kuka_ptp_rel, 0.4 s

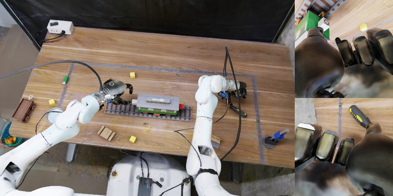R joints -28 12 12 -72 -149 -10 65, 572 -397 57, -25 -28 -92, -69 73 -4, 41, tips 33 -132 245, 35 -185 246, 32 -137 144, 51 -142 133, 63 -144 118. L joints 48 67 32 -125 19 17 -17, 512 131 131, 6 -38 -92, 100 -1 7, 36, tips -43 143 236, -43 188 236, -17 148 143, 1 156 132, 19 161 122. Camera 32 1 1135, 43 4 -90, 9 -100 0

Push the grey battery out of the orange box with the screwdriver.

R: PTP_REL {A1 -1.04, A2 -0.20, A3 0.59, A4 -0.73, A5 0.62, A6 -0.18, A7 -0.67}
R: GRIP(44.4)
L: GRIP(38.9)
